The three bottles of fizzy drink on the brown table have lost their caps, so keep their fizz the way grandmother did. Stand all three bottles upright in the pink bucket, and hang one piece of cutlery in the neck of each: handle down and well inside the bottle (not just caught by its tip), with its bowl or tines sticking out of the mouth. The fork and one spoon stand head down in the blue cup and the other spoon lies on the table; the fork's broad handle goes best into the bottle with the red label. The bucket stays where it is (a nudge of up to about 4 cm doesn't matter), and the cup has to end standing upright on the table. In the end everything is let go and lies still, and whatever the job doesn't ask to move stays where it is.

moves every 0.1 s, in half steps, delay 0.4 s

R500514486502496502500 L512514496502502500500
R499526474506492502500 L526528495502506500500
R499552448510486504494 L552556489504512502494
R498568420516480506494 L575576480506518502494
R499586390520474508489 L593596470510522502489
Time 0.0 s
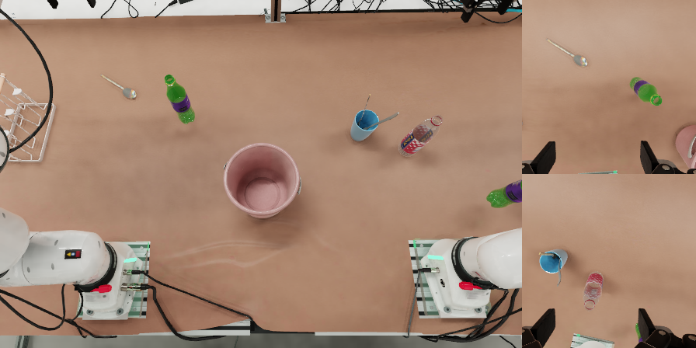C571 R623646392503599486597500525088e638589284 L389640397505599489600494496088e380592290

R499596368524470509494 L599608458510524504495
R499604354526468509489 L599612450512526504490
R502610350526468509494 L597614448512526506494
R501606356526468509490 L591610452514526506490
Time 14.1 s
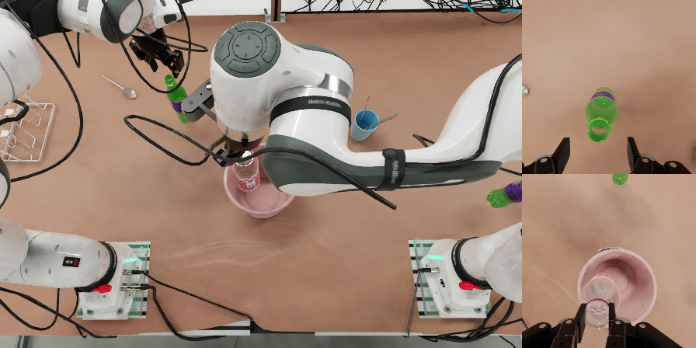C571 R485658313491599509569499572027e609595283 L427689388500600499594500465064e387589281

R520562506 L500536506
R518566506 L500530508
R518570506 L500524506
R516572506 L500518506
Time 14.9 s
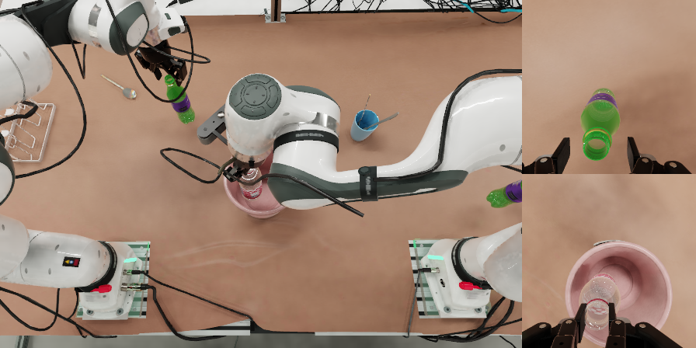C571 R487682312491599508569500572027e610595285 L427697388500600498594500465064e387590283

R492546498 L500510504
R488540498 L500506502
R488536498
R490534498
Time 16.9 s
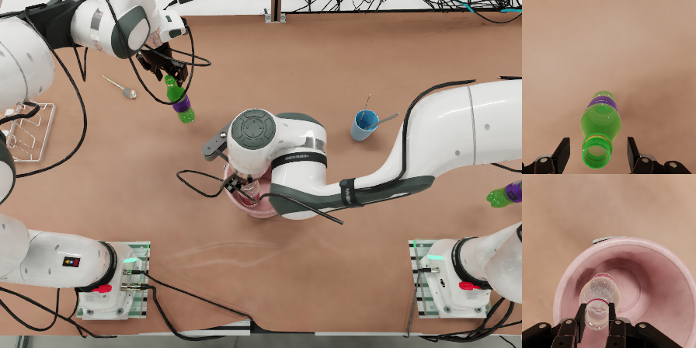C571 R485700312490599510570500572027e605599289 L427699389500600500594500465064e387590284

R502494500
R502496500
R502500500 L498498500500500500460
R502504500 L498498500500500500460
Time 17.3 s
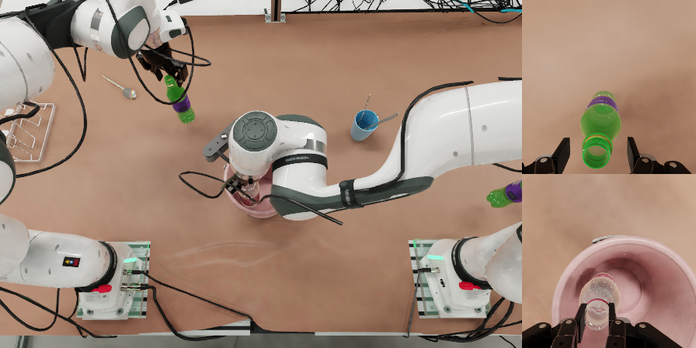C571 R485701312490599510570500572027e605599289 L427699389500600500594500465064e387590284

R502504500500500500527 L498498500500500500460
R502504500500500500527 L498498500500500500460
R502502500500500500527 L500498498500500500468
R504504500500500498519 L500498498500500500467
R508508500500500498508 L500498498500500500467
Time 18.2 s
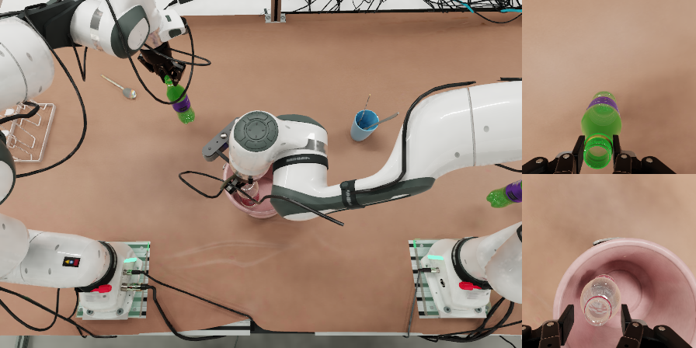C571 R484700312489599510570500572054e605599288 L427699389500600500594500465033e387590284

R502506498
hold
hold
hold
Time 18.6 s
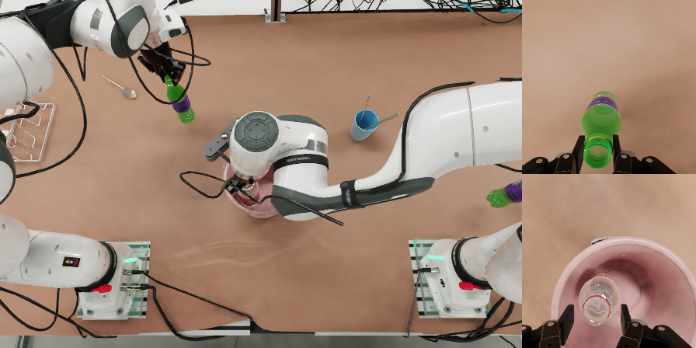C571 R485701312490599510570500572054e605599288 L427699389500600500594500465033e387590284

hold
R502476498
R504450496
R514424494
R526402493
R550412495
R574428502494496498500
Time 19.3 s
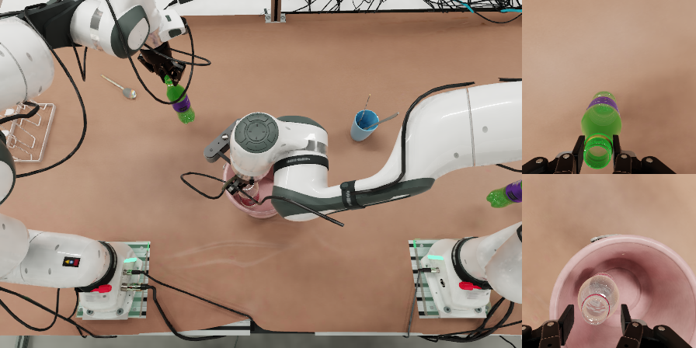C571 R485700312490599511570500572054e606598287 L427699389500600500594500465033e387590284

R612456515492494496500 L500478498
R645478523492494496500 L500454498
R671488532494494496500 L500414500
R685490536498496496500 L504382502
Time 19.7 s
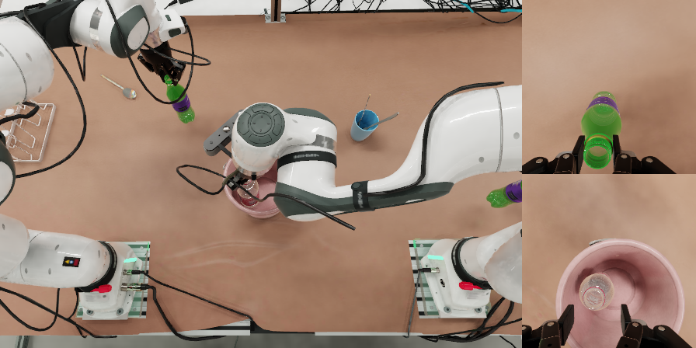C571 R488688312489599512571499571054e611594282 L427699389500600500594500465033e387590283

R689488538 L516366494
R687486538502496500500 L528364487500502496490
R685484534 L557380463500506494490
R681484530500494504500 L583394446498510494490
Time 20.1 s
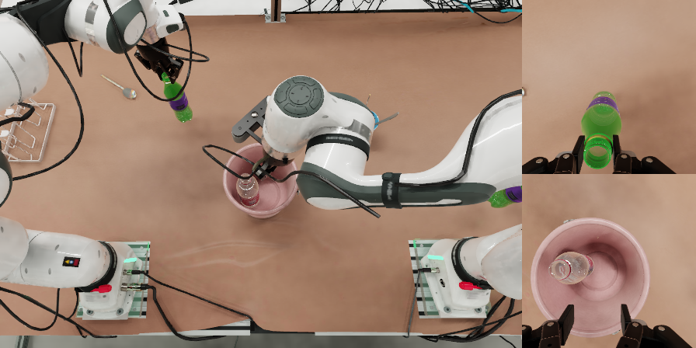C571 R509686318493600506569500572054e622589270 L426690388498600500594501466033e387589280

R682486520500494504500 L608406427498512494490
R680486508498494502500 L620412415496512494490
R678486496496494502500 L626414409496512494490
R674486486496494504500 L624414407496512494490
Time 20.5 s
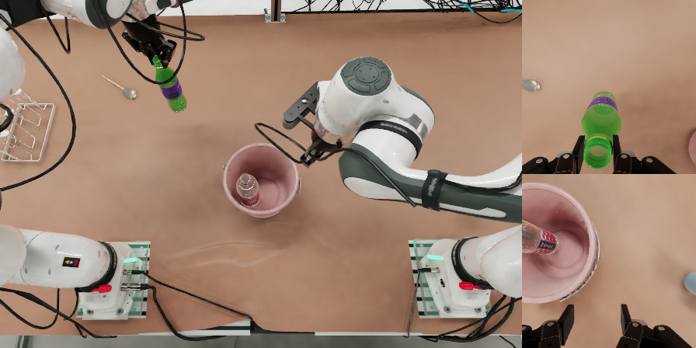C571 R537685326495600507569498572054e633587253 L430670383498600501593503464033e387587273

R671486476496492504505 L626422407498512494490
R669486470496492506505 L628428405498510494490
R669486464496492504505 L632444401496512494490
R671486462498492504500 L634454397496512494490
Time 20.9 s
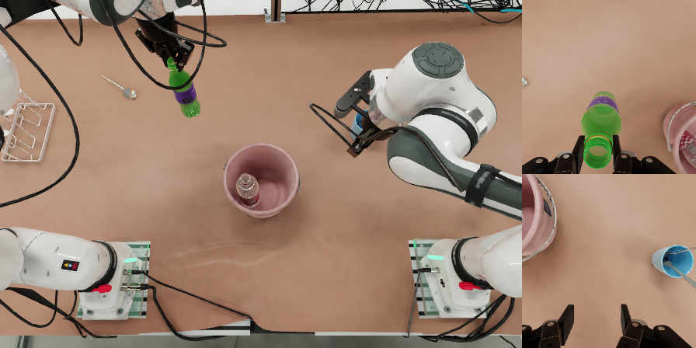C571 R565684330497600507569497572054e644589238 L446657369497600501591503458033e388587266

R675486462500492502500 L638470397494512492490
R677488462502492502500 L639482395494512492490
R677488460502492500500 L632490401494512494490
R675488460502492502500 L628494409492510494490
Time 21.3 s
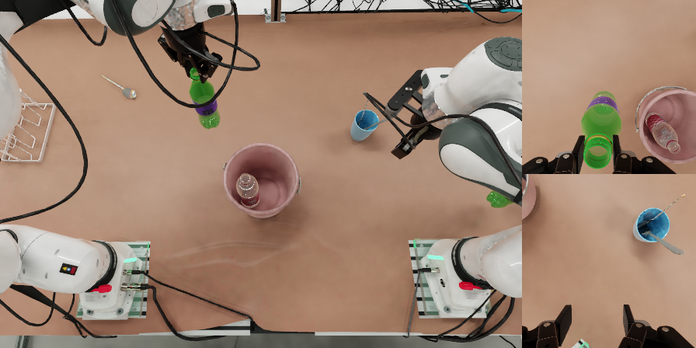C571 R591683327497600503568500573059e653596224 L464647352497600502588504452033e389586261

R671488460502492502500 L614498427492508494490
R669488462504492502500 L599500444492508494490
R667490462502492502500 L575512470492506494490
R667490462502492502500 L556522487492504496490
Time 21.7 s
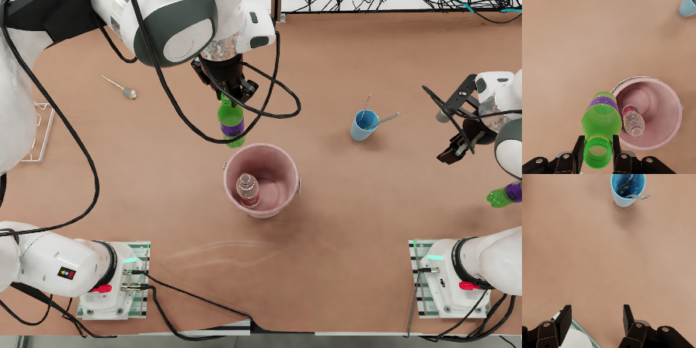C571 R618682323499600501568500574059e658606210 L482645335497600504585504447033e391587259

R665490462502492502500 L540518503492502496490
R665490462502492500500 L534512513494502494490
R655486464500492500505 L530504515496502494490
R649482468500492500505 L530500515498502494490
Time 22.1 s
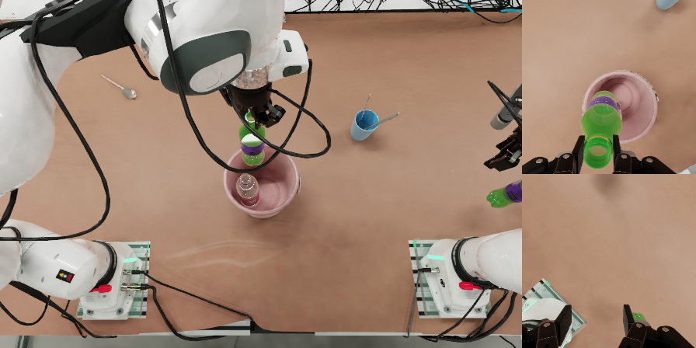C571 R646682318499600500567500574059e657615200 L492646325498600502583503445033e393587260

R625484473500492502505 L528498513498502494490
R605490476498492502500 L528498513498502494490
R570506482496494500500 L526498511498502494490
R546520487496494500500 L520500508
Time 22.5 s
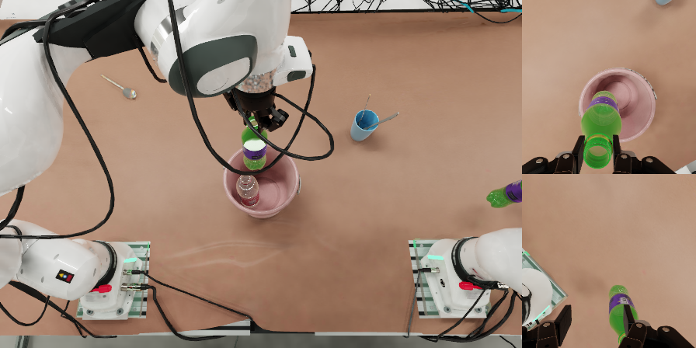C571 R671683314500600501566499575064e653619196 L492648325497600501583503445033e394587262

R526516495496494500500 L512502504
R516510498496494500500 L506500500
R512502502498494498500
R512500502498494498500e494488508 L498498496
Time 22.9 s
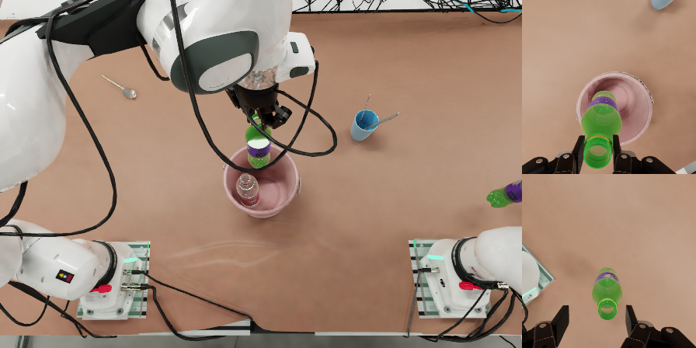C571 R683684311500600501566499575064e652620195 L495648327500600501583501444033e394587263

R512498502500494498500 L496498496
R510498502500494498500 L494498498
R508498502 L494500498
R508498502 L494500500
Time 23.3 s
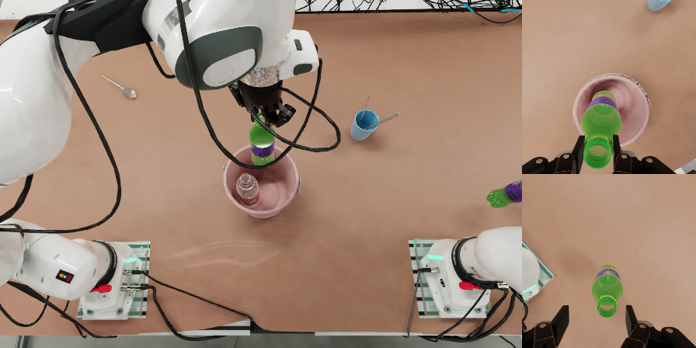C571 R684685310499600500566501575064e653620195 L496648327501600500583500444033e395588265

R506498500 L494500500
R504496500 L494500500
R504496500 L494500500
R502494500 L494500500
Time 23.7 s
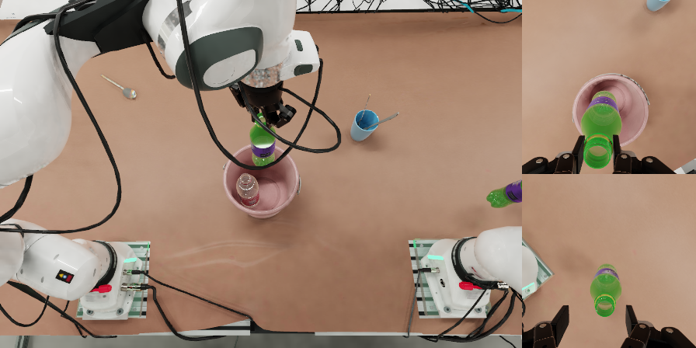C571 R684685311500600500564500577064e652619196 L496648327501600500583500444033e395588265

R500496500 L494500500
L494500500
L494500500
L494502500
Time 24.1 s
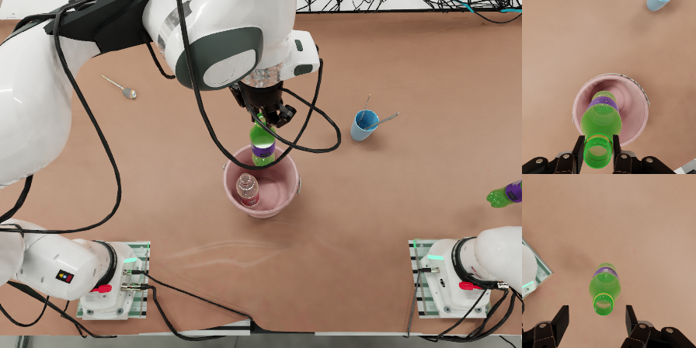C571 R685685311500600500564500577064e652619196 L496648327501600500583500444033e395588265

L494502500
L494502500
L496502502
hold
hold
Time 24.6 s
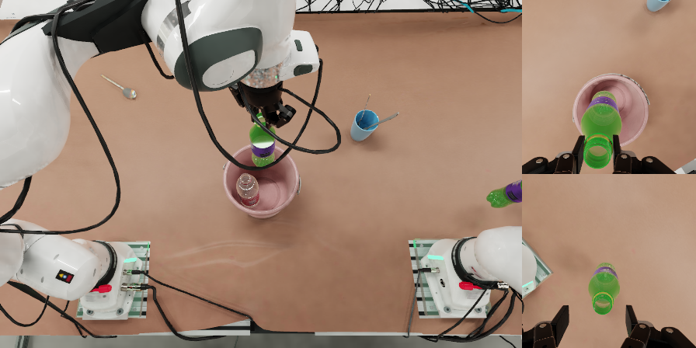C571 R685685311500600500564500577064e652618196 L496648327500600500583500444033e395587264

hold
hold
hold
R504516496 L506520496
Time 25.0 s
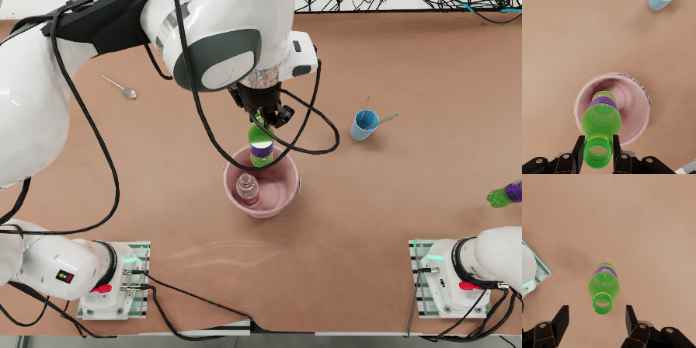C571 R685685311500600500563500577064e652618196 L495648327500600500583500444033e395587264

R510532494 L512540494
R514548494 L516564490
R516558496 L520582488
R512560500 L520594486
R508556502 L520600486
R504542504 L516572488
R504540504 L516568490
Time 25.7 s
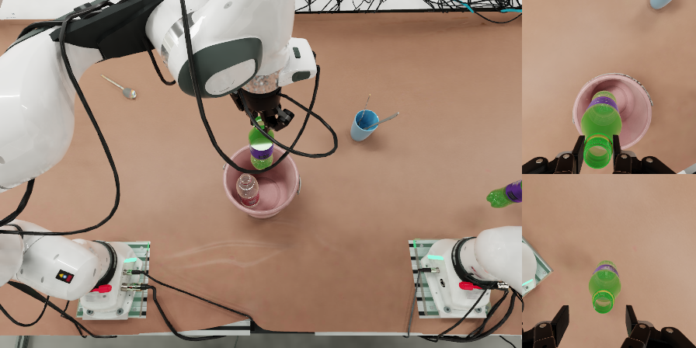C571 R687689310500600499564501577064e652618196 L496655327500600500583500444033e395587264

R502540504e508508494 L520568490
R502534504e512512494 L520572492
R500526506 L520578490
R498516510 L520578490
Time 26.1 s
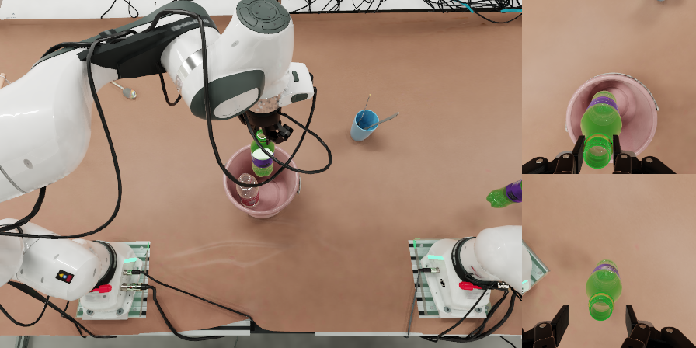C571 R687694309500600498564501577064e652618197 L496667326500600500583501444033e395587264

R498510510 L520578492
R496510510 L518574494
R496510510 L516568496
R496508510 L516550496
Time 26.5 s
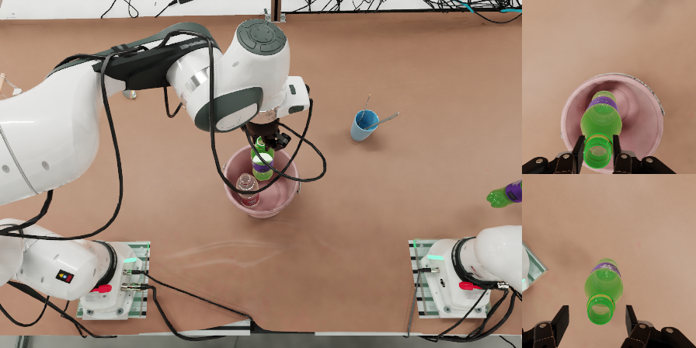C571 R688697309500600498564502577064e652618197 L496677326500600500583500443033e395588264

R494506508e518518490 L514542498
R496502504e518518490 L512536500
R494498504 L512534500
R494496502 L510530500
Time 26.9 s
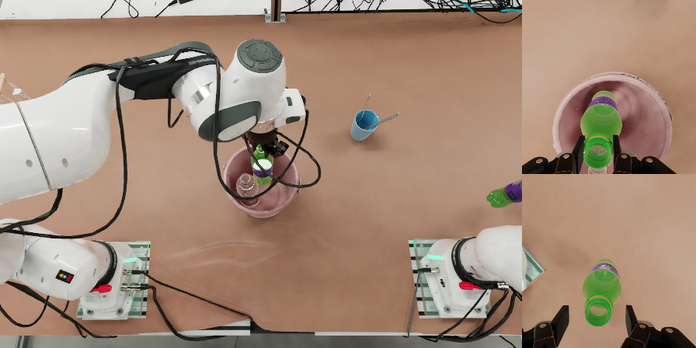C571 R688698309500600499564501577064e653618197 L495687326501600499582499443033e396588266

R496494500 L510528502
R498494498 L510526502
R500496496 L512526504
R498500494 L512526504
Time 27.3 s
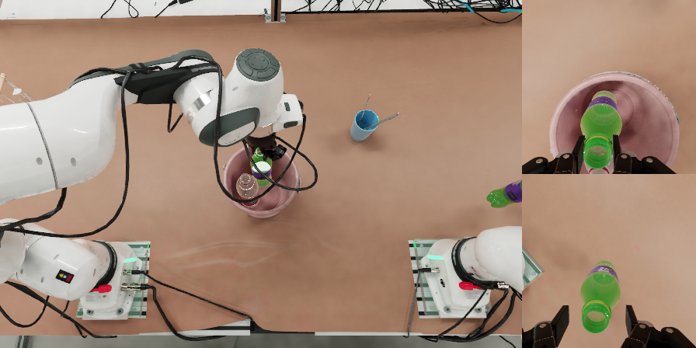C571 R688699310500600499563501578064e654619196 L495691326501600500582499443033e396588267

R498502492e512514494 L512524504
R498502494e512510496 L514518504
L514514502
L516510502
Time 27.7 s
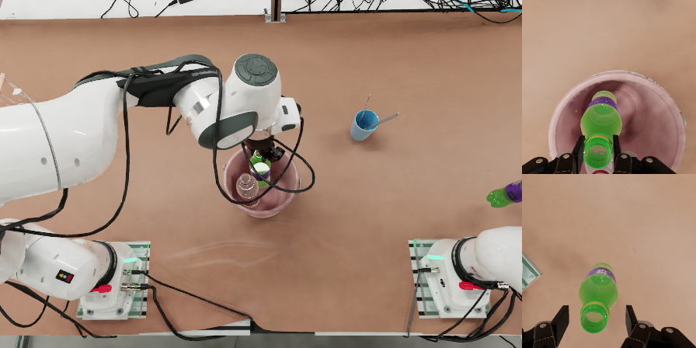C571 R688698311500600501564499577064e655620196 L494694326501600500582499443033e396588267

L516508502
L516508502
L516508502
L516508500
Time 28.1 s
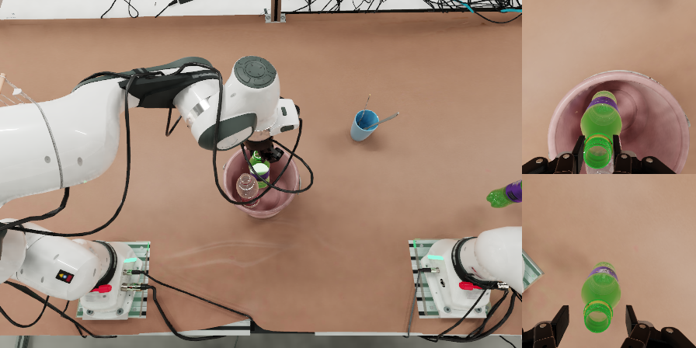C571 R687699310500600500564500577064e656621195 L494695326501600500583499443033e396588268

L516506496
L514502494
L512496496
L506494498
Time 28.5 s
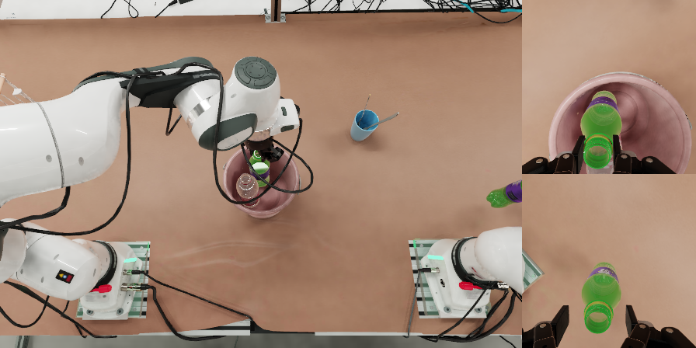C571 R687699310500600500564500577064e656622195 L494696327500600501583500444033e397588268

L502496500
L496498500
L496500498
L494500498
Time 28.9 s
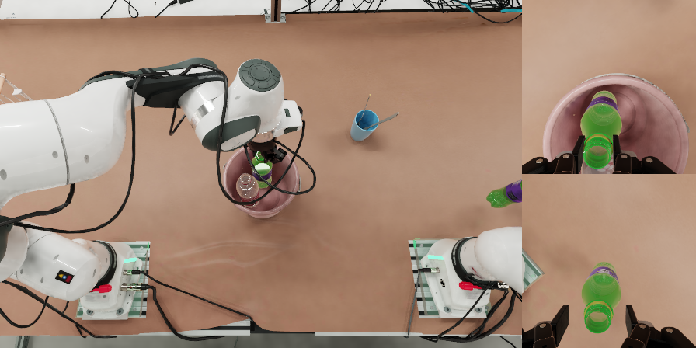C571 R687699310500600500564500577064e656622195 L496697327501600500583500444033e398589270

L494500498
L494500498
L496500498
hold
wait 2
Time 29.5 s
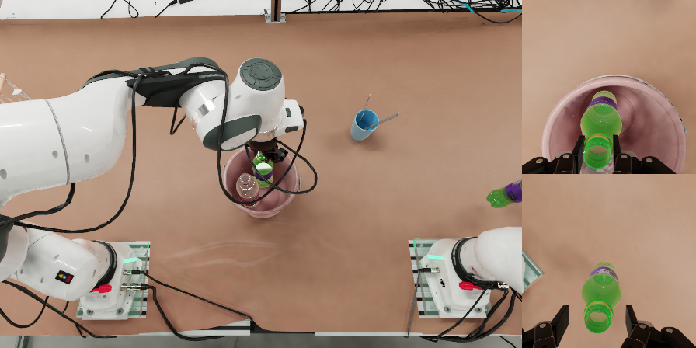C571 R687699310500600500564500577064e656622195 L496696327501600500583500444033e398589270

hold
R502500500500500500460 L498504500
R502500500500500500460 L498508500
R500500500500500500460 L498508500500500500521
R500502500500500500460 L498508500500500500521
R500502500500500500467 L498508500500500500521
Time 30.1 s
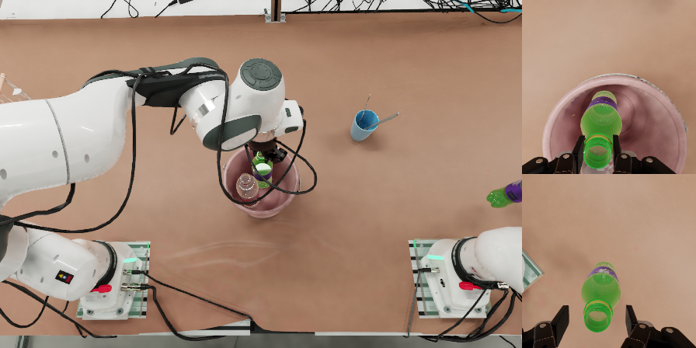C571 R687698310500600500564500577063e656622195 L496697326500600500583500444033e398589270

R500502500500500500468 L498508500500500500515
R500502500500500500468 L498508500
L498508500
L498508500
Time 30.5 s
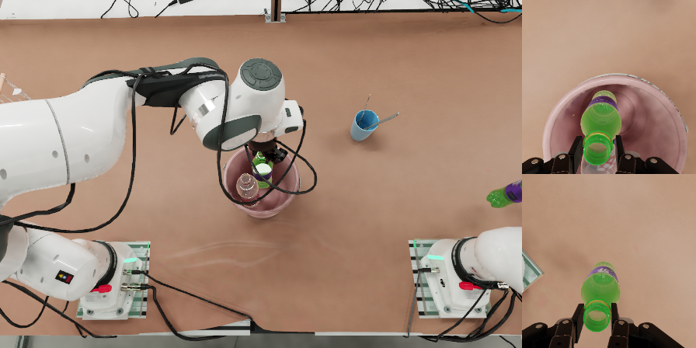C571 R688698310500600500564500577032e656622195 L496697326500600500583500444052e398589270

L500508500
L502506502
L502504502
L504502502
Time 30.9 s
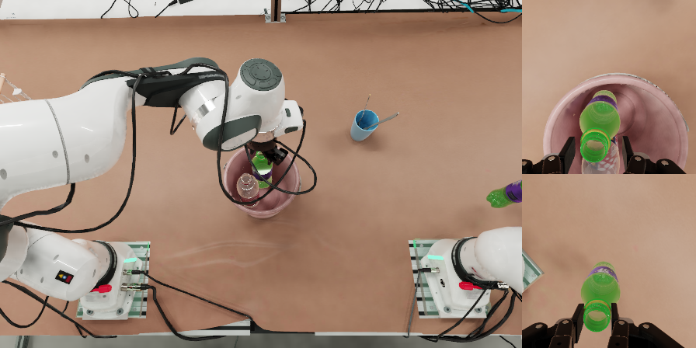C571 R688698310500600500564500577032e656622195 L495697326500600500583500444054e398589270

hold
hold
hold
L500476500
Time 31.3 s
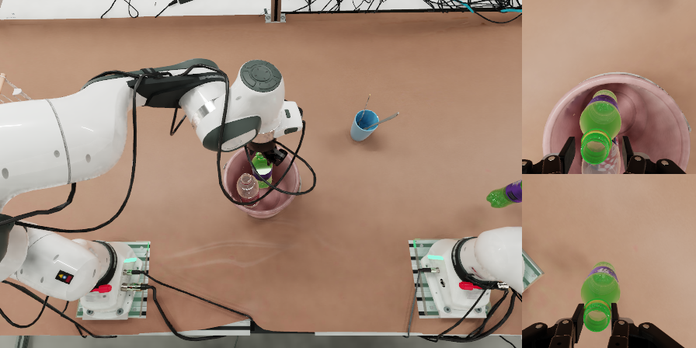C571 R688698310500600500564500577032e656622195 L495698326500600500583500444054e398589270

L500452500
L494424504
L486402504
Re512508498 L464406515502492502500
Re514508498 L447418523506486502500
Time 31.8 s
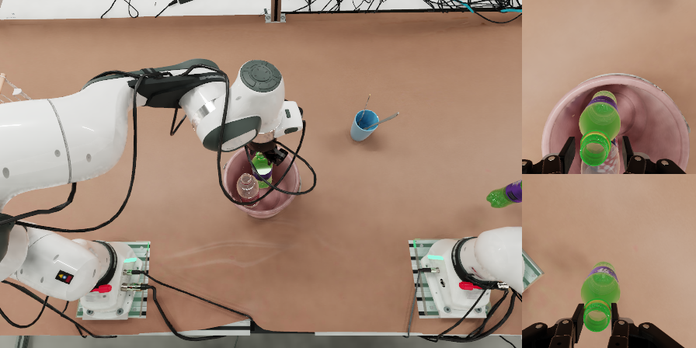C571 R688698310500600500564500577032e656622195 L496697327501600500583500444054e397589270

R500478500 L417440542510476502500
R500456500 L395456554512468502500
R498414500 L368466567516462504500
R498376502 L352470577520460504500
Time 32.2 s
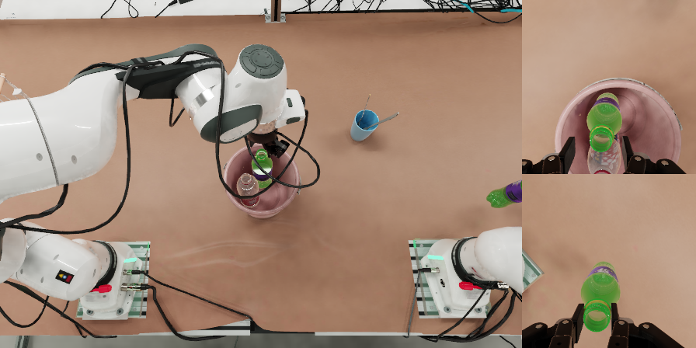C571 R688698310500600500564500577032e656622195 L494686330500600504584502446054e396588266

R478356505 L344470582524458505500
R460352507 L346468584526458505500
R426372504506500504490 L346474584528456505500
R402392504504500504490 L348482584528456505500
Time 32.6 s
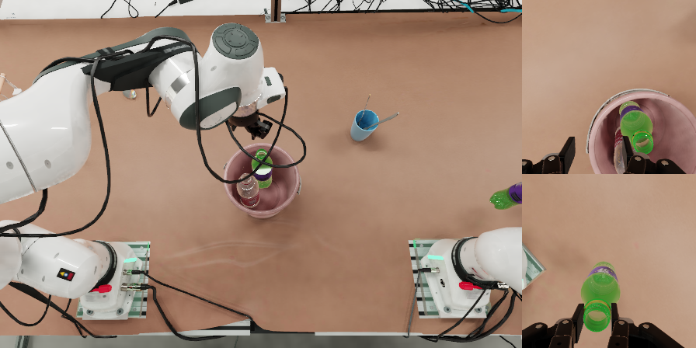C571 R689693309501600498564501577032e658621195 L479681341497599510592507462054e392587260

R368412501504498504490 L352496583528456505500
R344422498504498504490 L352508583528456505500
R330426496506498504490 L356524581528454505500
R324426494506498504490 L358536581528454505500
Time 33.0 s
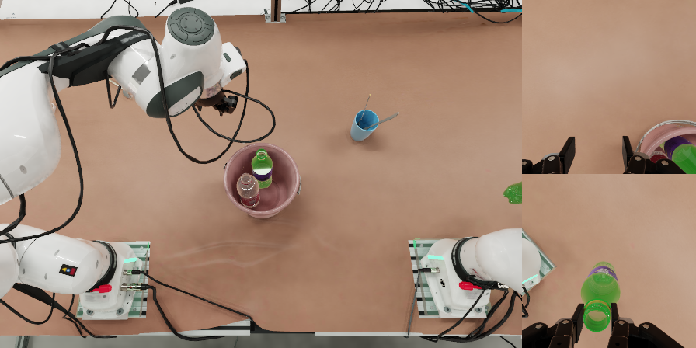C571 R683676310502600498564500577032e658620196 L457678357490597522598513485054e388586253

R324426494506498504490 L364552577528454505500
R326426492 L370564575528454505500
R326426492 L382582571526456503500
R326426492 L392594571524458503500
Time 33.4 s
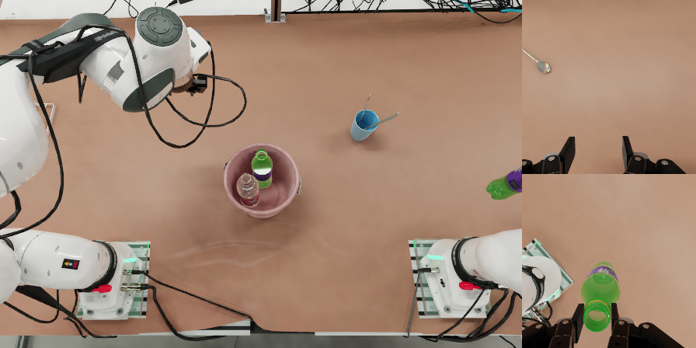C571 R661667311502600498564500577032e659620196 L436682371481593532598517511054e388587252

R324428494 L396604572522458501500
R322430498 L400608574520458500500
R318434502494498502490 L400610578520456498500
R314438504492498502490 L402608582520456498500
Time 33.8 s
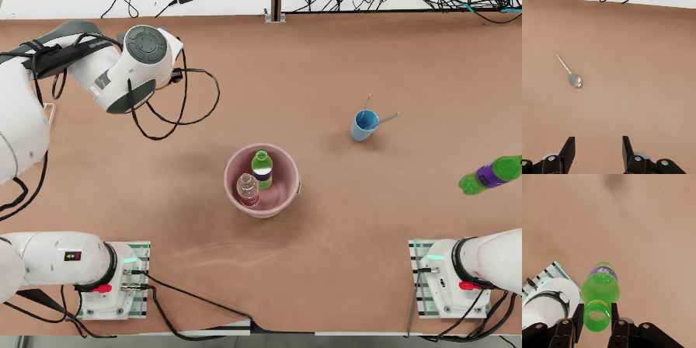C571 R636659310501600502564498577032e660618198 L416693383469586541592516536054e389587259

R310446505492498504490 L404604588522456499500
R306450507494498504490 L402604592522456501500
R302458509494498506490 L396602592522456503500
R300462507494498506490 L396602590520456504500
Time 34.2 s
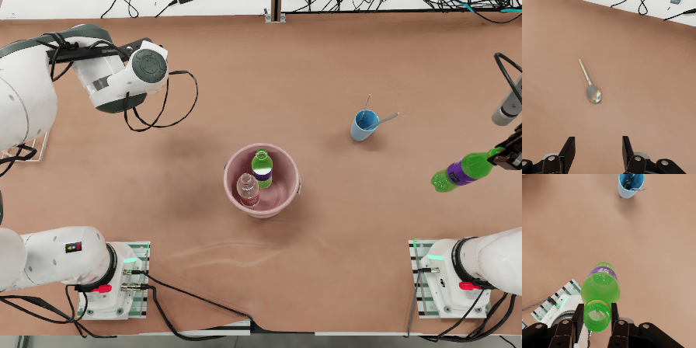C571 R613652309502600503564496576032e658612203 L399709392458580543581512557054e386589276

R298468505494496506490 L408594580518462504500
R298474503494496506490 L422586570514470504500
R296478503494496508490 L445566555510480506500
R294482501492498508490 L459550541506488506500
